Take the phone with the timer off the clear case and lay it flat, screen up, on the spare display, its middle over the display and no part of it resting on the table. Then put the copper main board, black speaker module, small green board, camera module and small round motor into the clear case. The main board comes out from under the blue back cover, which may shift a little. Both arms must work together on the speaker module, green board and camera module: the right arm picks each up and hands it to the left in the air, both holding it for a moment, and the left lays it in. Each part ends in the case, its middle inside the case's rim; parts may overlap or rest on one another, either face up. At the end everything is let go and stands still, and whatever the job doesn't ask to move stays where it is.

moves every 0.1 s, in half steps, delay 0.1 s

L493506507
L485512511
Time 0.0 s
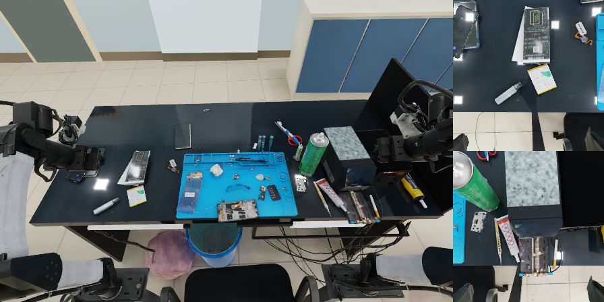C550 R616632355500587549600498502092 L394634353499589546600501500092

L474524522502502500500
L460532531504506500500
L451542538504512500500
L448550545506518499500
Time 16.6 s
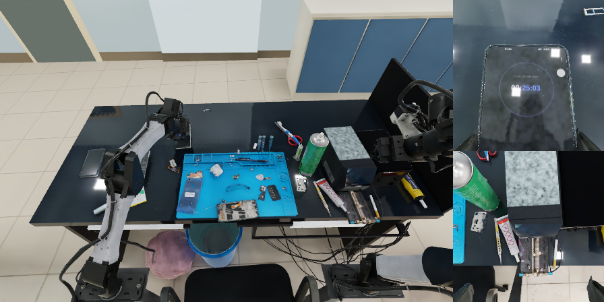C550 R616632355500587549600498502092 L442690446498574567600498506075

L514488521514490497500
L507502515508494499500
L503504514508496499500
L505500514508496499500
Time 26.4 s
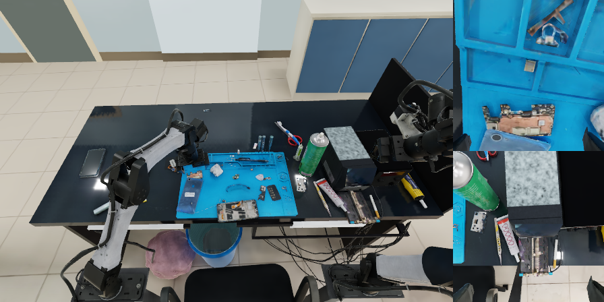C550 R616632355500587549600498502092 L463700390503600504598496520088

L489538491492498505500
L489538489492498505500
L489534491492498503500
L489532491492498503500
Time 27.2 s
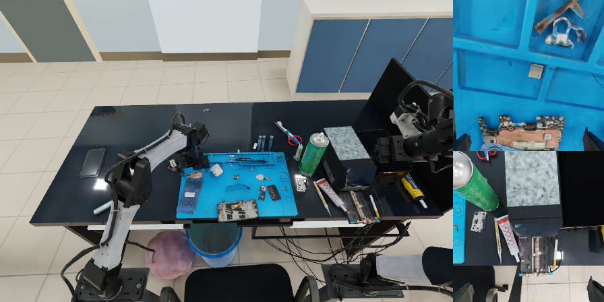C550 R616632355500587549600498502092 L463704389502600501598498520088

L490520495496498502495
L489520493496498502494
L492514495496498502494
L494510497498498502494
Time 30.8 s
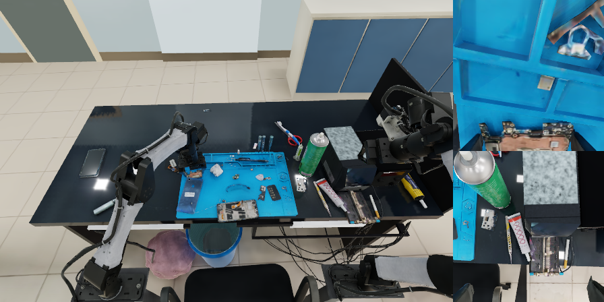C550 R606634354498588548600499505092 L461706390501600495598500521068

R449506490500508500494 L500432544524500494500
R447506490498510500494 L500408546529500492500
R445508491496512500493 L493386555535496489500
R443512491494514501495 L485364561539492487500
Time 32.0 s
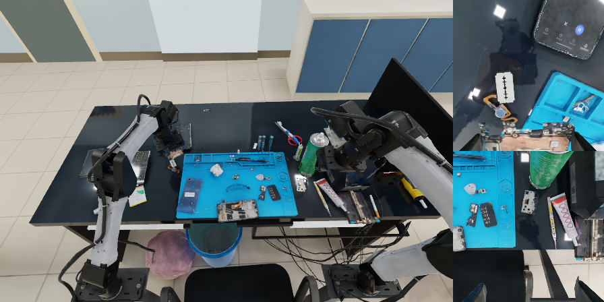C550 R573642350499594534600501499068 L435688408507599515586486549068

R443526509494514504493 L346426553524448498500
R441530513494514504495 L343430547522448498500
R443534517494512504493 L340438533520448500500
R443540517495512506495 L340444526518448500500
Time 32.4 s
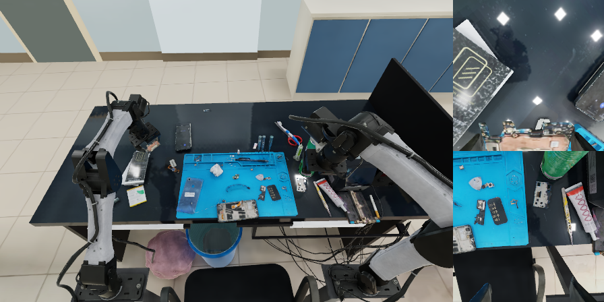C550 R564649351500596528600501494060 L408683415504597523568480571068

R445542517493510507493 L340460511514448501500
R447548512491508507495 L338462508514448501500
R447556510488508505493 L337472498512448501500
R449560508486508505495 L337478492510448501500
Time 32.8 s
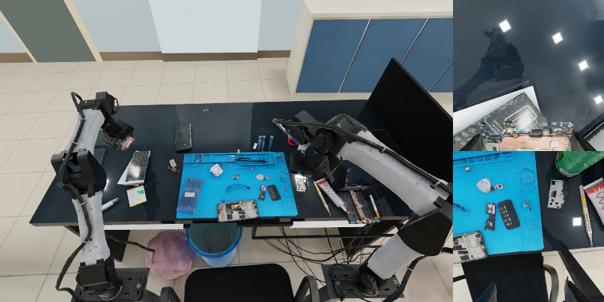C550 R556656355498597525599504489051 L381681415498596527545477586068

R450564504484508503493 L348486483508452501500
R450566504484506503495 L360490478506456501500
R450566504484506503500 L381496474504462502500
R450566504484506503500 L398498474504466504500
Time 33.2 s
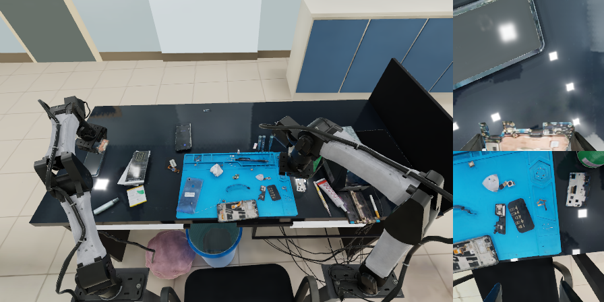C550 R549666358497598518599506486045 L356683411493596527521475594068

R450566504484506503500 L420504479502472502500
R448562506486506505500 L432510482500478502500
R446558507488506505500 L453522486496484502500
R447554509489506507500 L465520489496488502500
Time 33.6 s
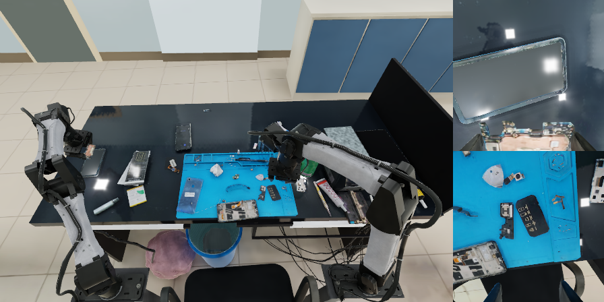C550 R543677359497599510598505482045 L345689407492597524508477597068

R449550510493506507500 L479516494496492502500
R453546510495504506500 L488522495494496502500
R458542508496502504500 L492526495492498501500
R460542507496502504500 L494526495492498501500
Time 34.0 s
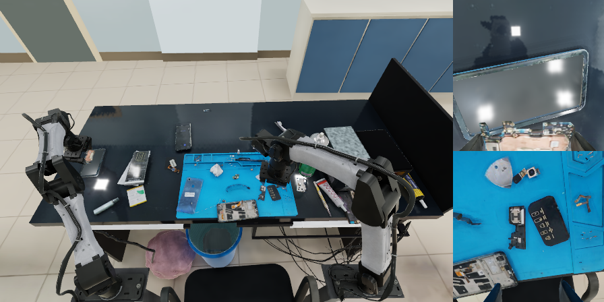C550 R537686361496600506598505479045 L344695405494598520505481598068

R466538507 L494520495494498502500
R470536505 L494508495496498502500
R476534502 L494506495
R482536498 L493512493494498502500
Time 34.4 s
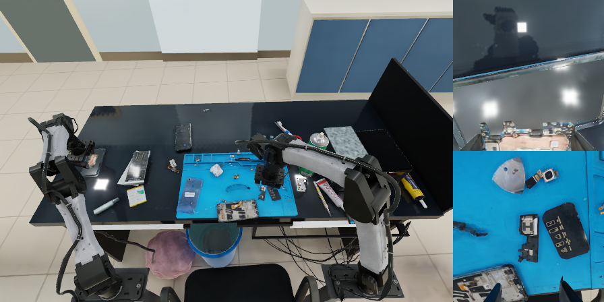C550 R533691363493600506597508479045 L344700405495599516505484599068

R489538493 L495512490494498502500
R495540488 L493504493
R495536488 L494498495
R495530488 L492492497498498504500
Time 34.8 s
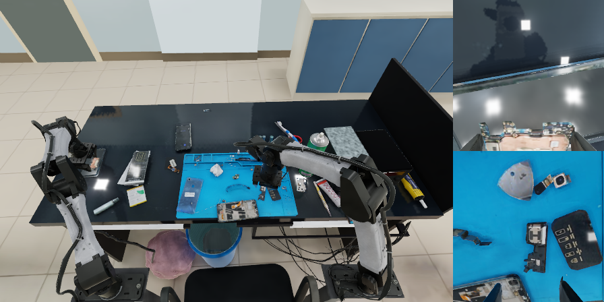C550 R532695364493600507597508478045 L345705403497599513505487599068

R495524488 L490484499
R497520488 L490480501
R497518488 L488480503502498506500
R495518488 L488480503502498506500
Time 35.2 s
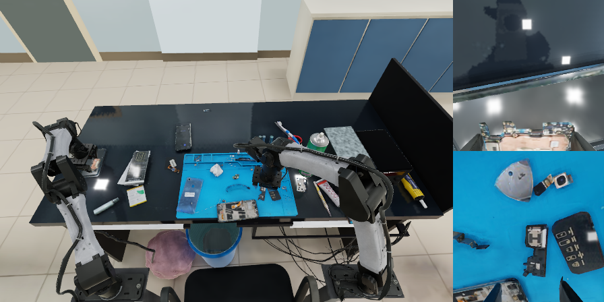C550 R532696364493600507597508478045 L345705403497599513505487599068

R495516488 L490480501501498506500
R495516488 L490482503501498506500
R497514490 L490488503
R498510494 L494496501
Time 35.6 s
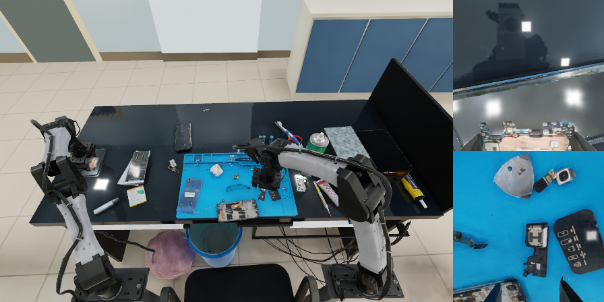C550 R532698363494600505597507479045 L343702404495599514504486599068

R500504498
hold
hold
hold
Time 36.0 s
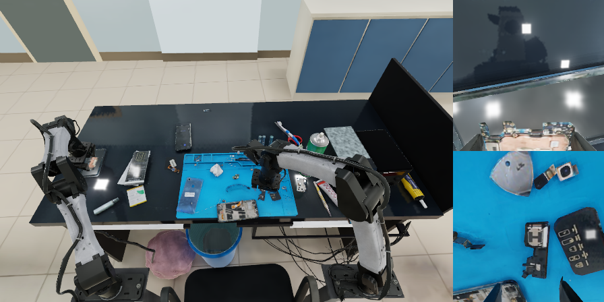C550 R532698362494600505597507479045 L343703403494599513504487599068

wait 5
R498512496498502498500 L502504500
R497526490496504496500 L502510500
R501538488493504493500 L504510496498500498514
R505540488491504491500 L504508496498500498508
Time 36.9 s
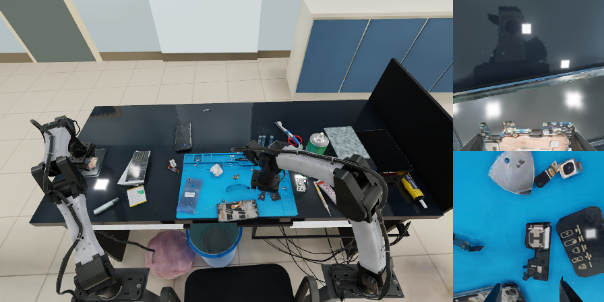C550 R532701361496600503597505478045 L343703403494599513504487599073

R505532494493502493500 L502482500502500500500
R506524496496502494500 L500458504508500503500
R504514498 L497430510515500507500
R504508500 L497412510517500509500
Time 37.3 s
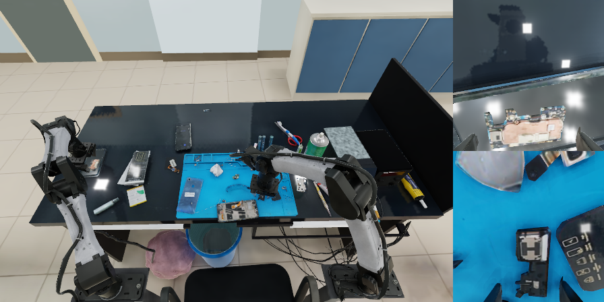C550 R532706360499600500597501477045 L343703403494599513504487599077

R502508500 L497396510521502510500
R502506500 L497408508519502508500
R502506500 L502418500513502507500
R502506500 L505436492508500503500
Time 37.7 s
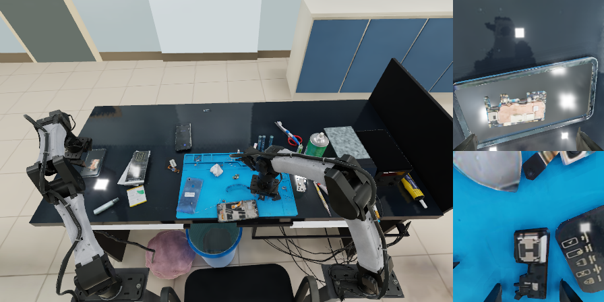C550 R532706360499600500597501477045 L342693405491598520504481598077

R502506500 L509442487506500501500
R502506500 L509436489506500503500
R502506500 L509436487506502503500
R502506500 L507442489506502503500
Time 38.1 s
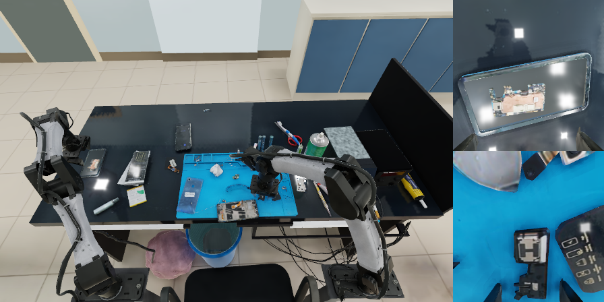C550 R532706360499600500597501476045 L343690403491598519504481598077

R504506500 L507444491506502503500
R504506500 L509446489506500501500
R502506500 L507446489506500501500
R502506500500500498495 L505448494508502503500
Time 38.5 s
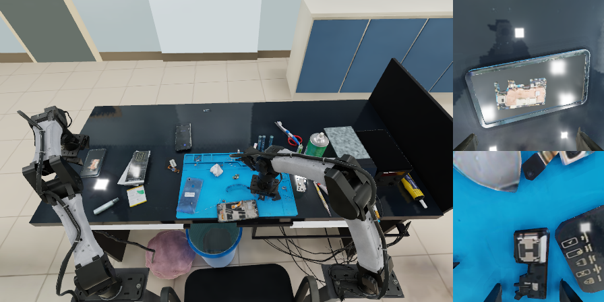C550 R532706360499600500597501476045 L344688402491598518504482598077

R502506500500500498495 L504452498508502503500
R502506500500498498495 L504454498508502503500
R500506500498498498495 L504460500508500503500
R500506500498498498495 L504460500508500503500
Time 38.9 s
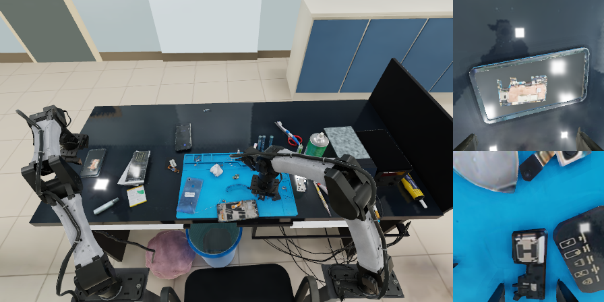C550 R533706360500600500597500476038 L344687402491598519504482598077

R498506500498498500495 L504460498508502503500
R498504500498498500495 L502464500506502503500
R498504500498500500495 L502480502
R498504500500500500495 L502496502
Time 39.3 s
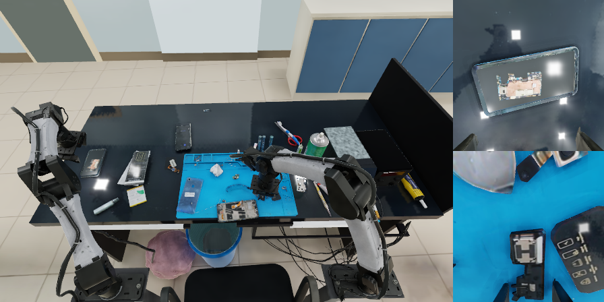C550 R533706360500600500597500476031 L344681401489597522505478598077

R498504500500500500495
R498504500498500500495
R498504498498498500495
R498504498498498500495
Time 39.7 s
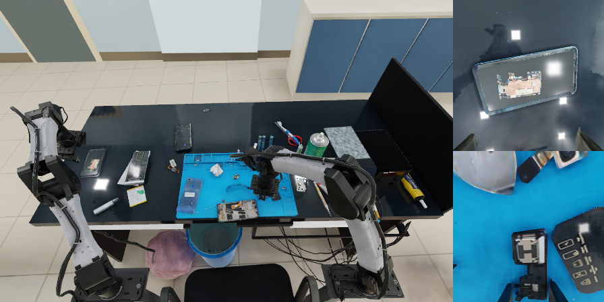C550 R533706360500600500597500476027 L344681401489597522505478597077

R500504500500500500495 L502506502
R500504500498500500508 L502508500
R500504498 L502510500
R500504500 L502510500
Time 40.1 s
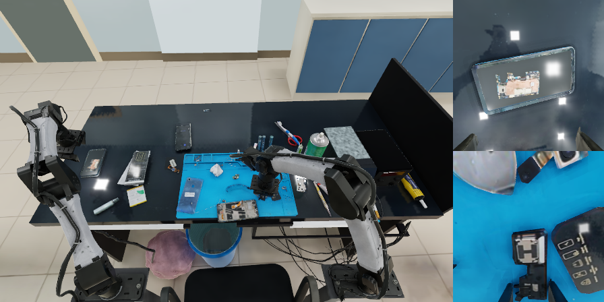C550 R533706360500600500597500476027 L344680401489597523505478597077

R500504500 L502510500
R500504500 L502510500
R500504500 L502508500
R500504500 L502508500
R500504500 L502508500
R500504500 L500508500
R500504500 L500508500
R500504500 L500508500
R500504500 L500508500
R500504500 L500506500
R500504500
R500504500
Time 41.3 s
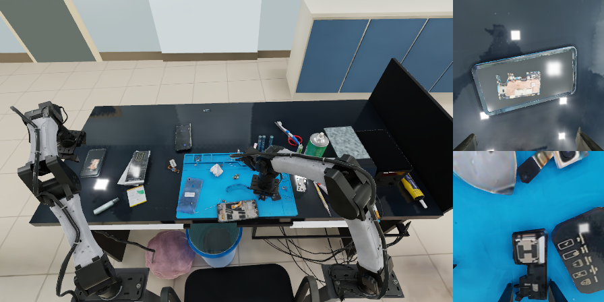C550 R533706360500600500597500476027 L344681401490597522505478598077

R500504500
R500504500
R500504500
R496486502502500504500 L507490493
R493468507507500507500 L513480487
R491444509511500511500 L526466476502500498500
R487422513515500517500 L536436471508502499500
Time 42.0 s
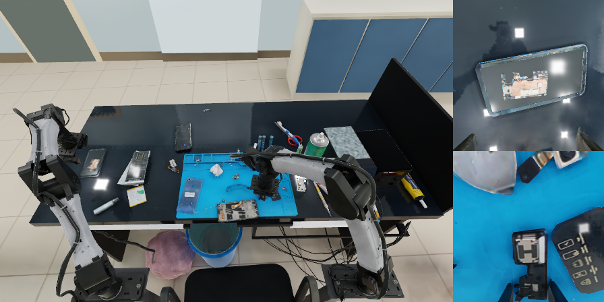C550 R533706360500600501597500476027 L346685399492598517504483599077

R485396515520500520500 L562410471520508498495
R487372515524500524500 L584402471528514494495
R489360507522498528500 L618416468535528483495
R492362499517496531500 L636434469540538475495
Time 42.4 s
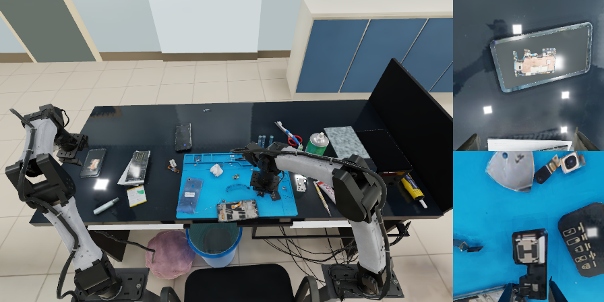C550 R530696362491599507597510477027 L355676393495596526509474596071

R480378496509492539500 L650450467541548466495
R468394497506490550500 L658454469543552462500
R454410500505486558500 L662456470547556462495
R454418500503486560500 L666454470549556460495
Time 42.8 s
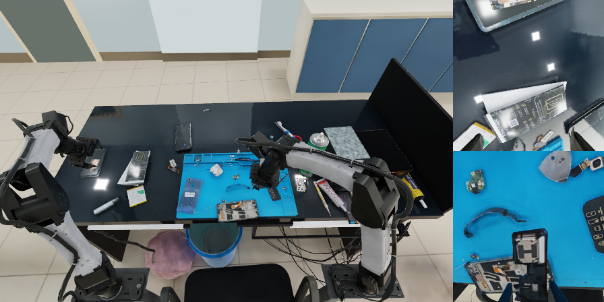C550 R523685362470595510593531482027 L376673388518589543524454585065

R452424498501486560500 L668450468549558460495
R450426496501486560500 L668450464549558458495
R449426494501484562500 L667450462549558458495
R449424494499484562500 L667450458547556458500
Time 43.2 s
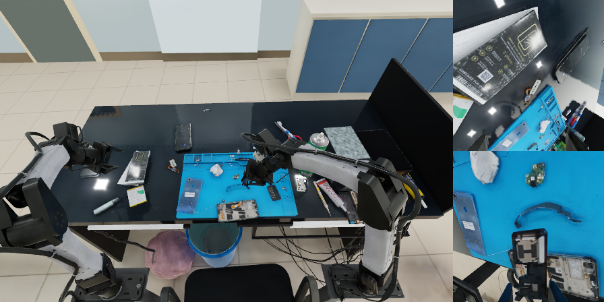C550 R512682364443582508581558488027 L400670384546571553534431563058

R451424494497486560500 L665450454547556458495
R451422494497486560500 L662452450544556456495
R451430492495486561500 L660454446540556456500
R453440492491486557500 L660456440534556455500
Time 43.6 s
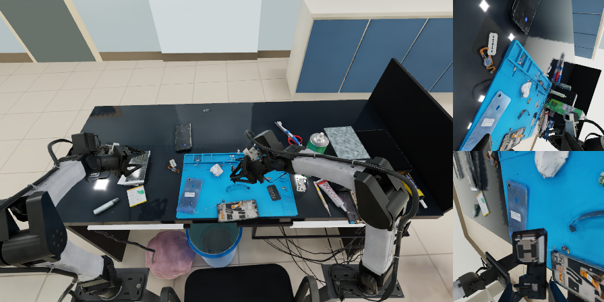C550 R501675365419558505558581497027 L425667381572547552535412531053

R457454492487486555500 L656462445530554455500
R457468492484486551500 L650468449525552458500
R459474491482484548500 L633484459509542465500
R457472492482484548500 L616508470492534473500
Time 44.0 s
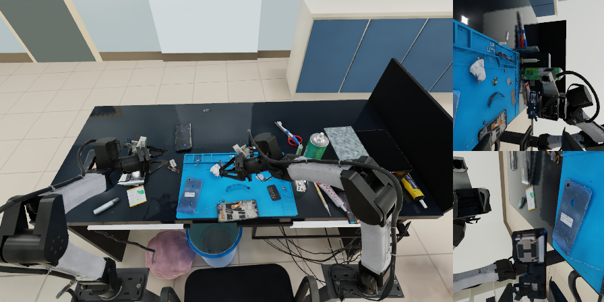C550 R491670367404528499528596502027 L450660377590519538523403495053

R457470494482482548500 L593518482485520483500
R455474490480482544500 L576514492483512489500
R449474488477482538500 L554506499487504493500
R443458495481482536500 L539498509494500497500
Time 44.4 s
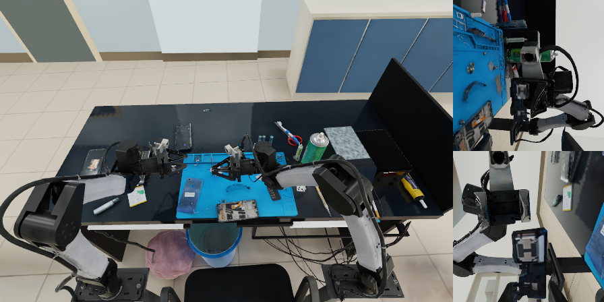C550 R483671367400500491500600501027 L464664375595515527516401498053

R448446502486488527500 L521488510
R454444508490492519500 L511482509
R466446507495496512500 L507478507
R475444508499498510500 L506480505
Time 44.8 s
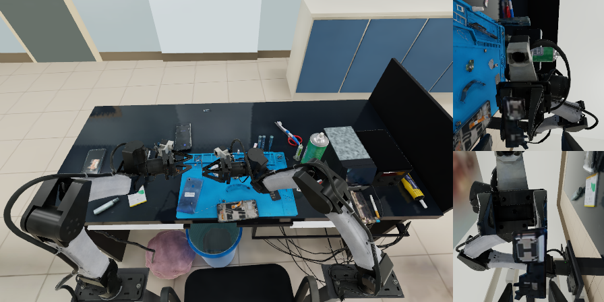C550 R475670367402489486490599494027 L466666376595516527516401501053

R485448507501500508500 L506478505
R493452507503502508500 L506478505
R497458506502502506500 L504482504
R497460506504502506500 L502488502
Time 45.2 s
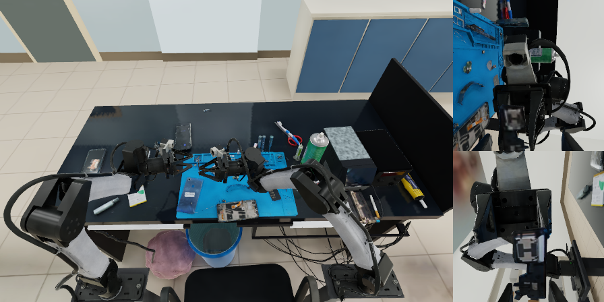C550 R473668367402488485489599493027 L466664377595515528515401500053

R497458506504502506500 L500490500
R497458506504502506500 L500492500
R497462506504502506500 L500492500
R498468504504502506500 L500494498
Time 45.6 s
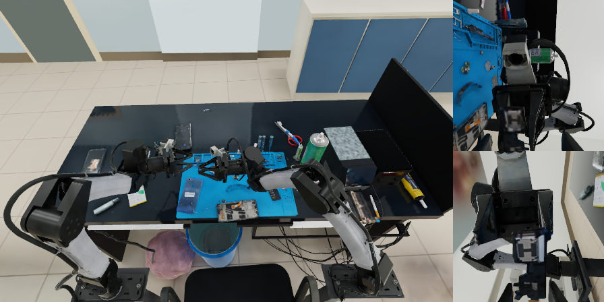C550 R473667368402487485488599494027 L466664377595515528515401501053

R500472502 L500494498
R500478502 L500494498
R502478500 L500496498
R502480500 L500496498
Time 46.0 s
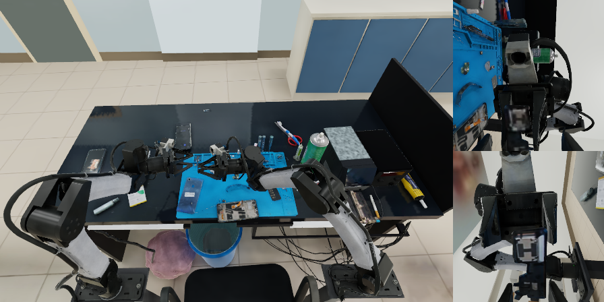C550 R472666368402487486488599494027 L466664377595514528515401500053

R502480498 L500496498
R502482498
R502484498
R500492498
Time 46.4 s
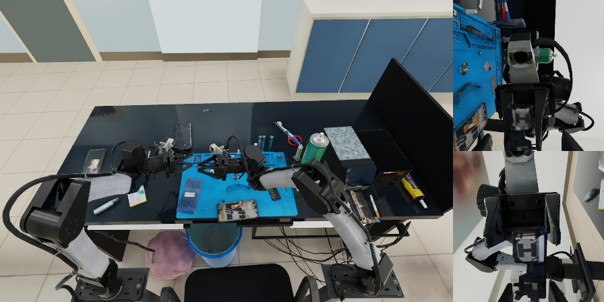C550 R473664368402486486487599495027 L466663377595514528515401500053

hold
hold
hold
L508502501
L516502503
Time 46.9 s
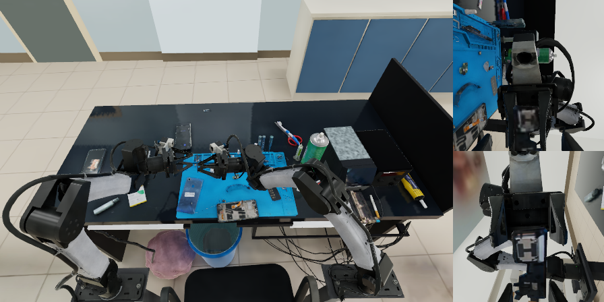C550 R473664368402486486486599495027 L467663377595514528515401499053

L523504506
L525506510
L523508514
L519516516
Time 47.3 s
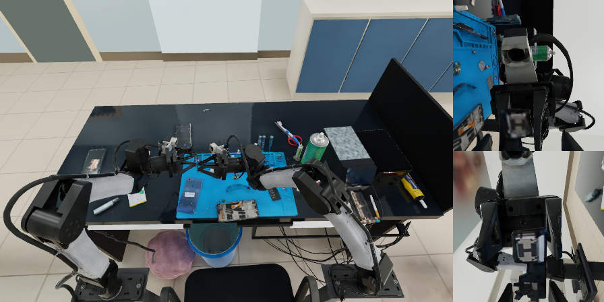C550 R473664368402486486486599495027 L471661376596513527514401496053

L515522517494498502500
L511524517492498503500
L509522513494498501495
L505524512492498501495
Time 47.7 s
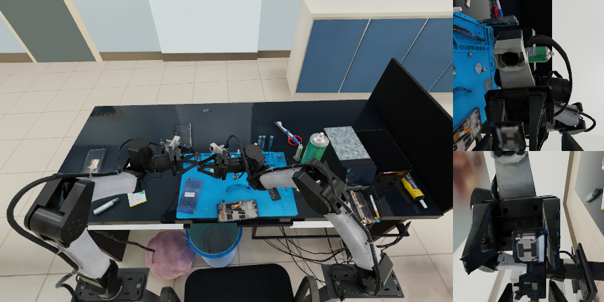C550 R473663368402486486486599496027 L473661377595513527514401496051

L503524510492498503495
L503524508492500503495
L503522508492500503495
L503522508494500501495
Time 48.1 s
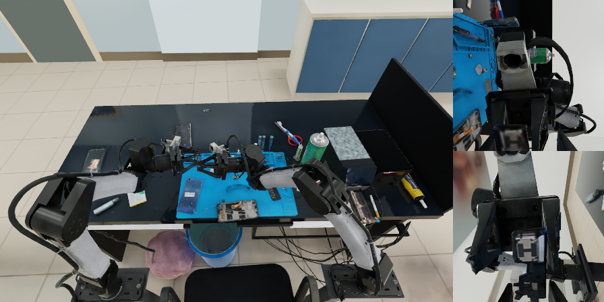C550 R473663368402485486486599496027 L473661378595513528514401497044

L501518506
R500504500 L500514502
L500504500
hold
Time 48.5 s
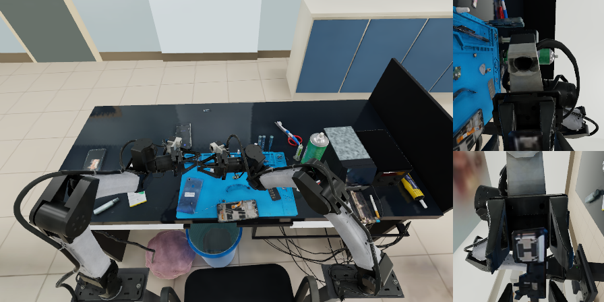C550 R473663368402485486486599496027 L473664378595514527515401499042

hold
L500500500500500500495
L500500500500500500495
L500500500500500500495
L500500500500500500495
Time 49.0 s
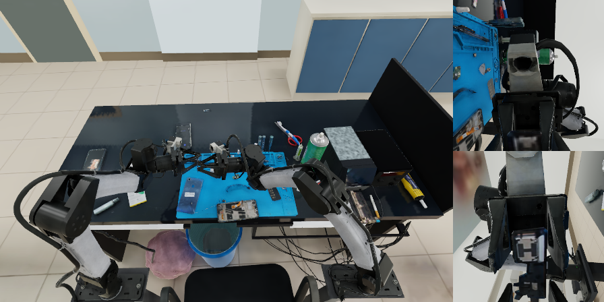C550 R473663368402486486486599496027 L473664378595514527515401499036

L500502500500500500495
L500502500500500500495
L500502500500500500495
L500500500500500500495
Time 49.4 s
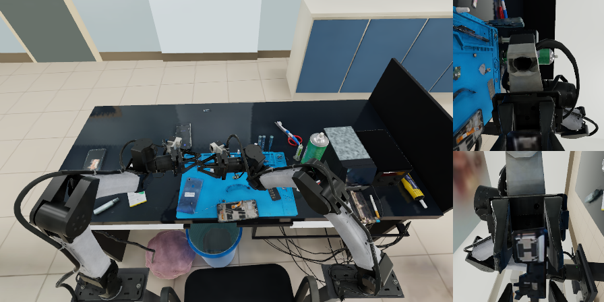C550 R473663368402486486486599496027 L473664378595514527515401499029

L500500500500500500495
L500500500500500500495
L500500500500500500495
L500500500500500500495
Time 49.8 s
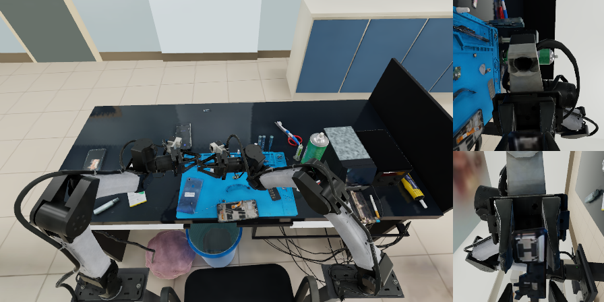C550 R472663368402486486486599496027 L473664378595514528515401499025

L500500500500500500495
L500500500500500500508
hold
hold
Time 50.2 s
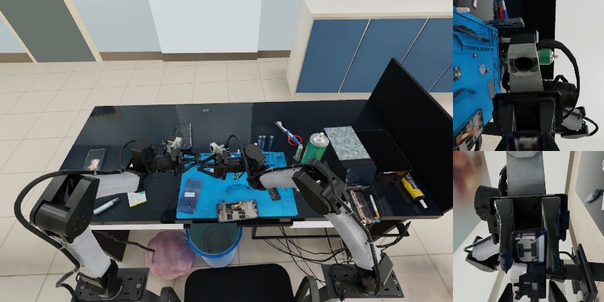C550 R472663368402486486486599496027 L473664378595514528515401499025

hold
R500502500498500500516
R500502500498500500516
R500502500498500498509
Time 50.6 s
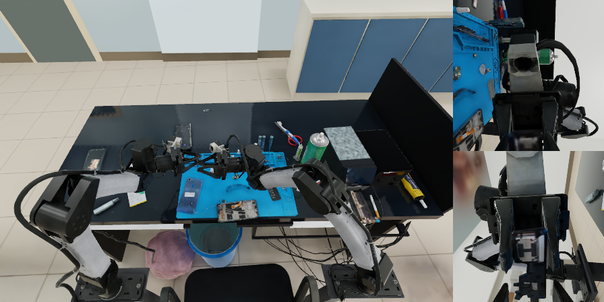C550 R472663368402486486486599495042 L473664378595514528515401499025

hold
hold
hold
R506500499 L488498497
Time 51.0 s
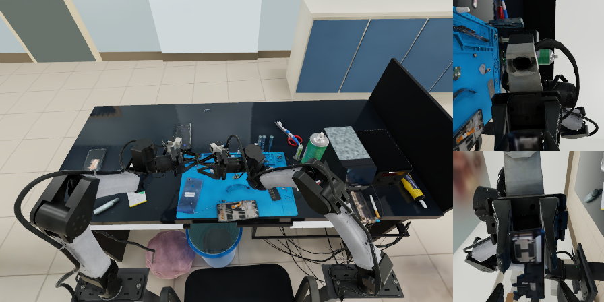C550 R472664368402486486487599495042 L473664378595514528515401499025

R512500501 L475496494
R522502502 L455494488
R533504505 L436492479
R543510504 L409488473502502502500
R551506510 L399486470504506504500
R558502517507502489500 L384488480507508515500
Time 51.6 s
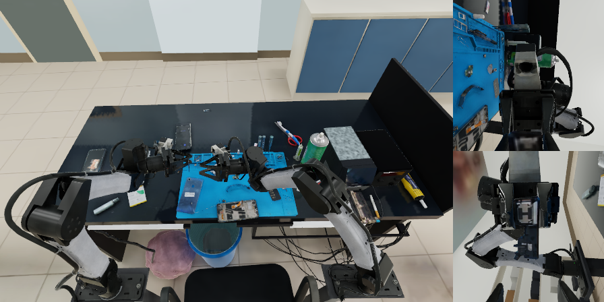C550 R476667368402486485487599494042 L460664379594517530516402506025

R560498517514500479500 L374492486512510525500
R553488512526498474500 L372476511531512538500
R549480508538496477500 L372462531550516548500
R543482504546494476500 L371478545553520558500
